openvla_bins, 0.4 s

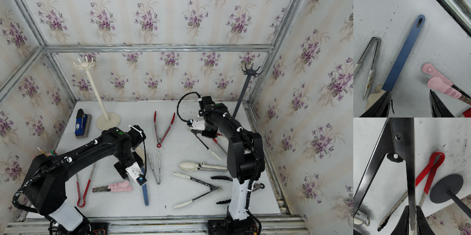R 174 81 960, 16 42 89, 31 -88 36, 8. L -189 248 815, 8 74 67, -75 49 -44, 53. Camera 891, 2 -65 -76

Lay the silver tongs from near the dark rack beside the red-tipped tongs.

118 136 125 129 148 183 0 84 139 124 127 99 78 148
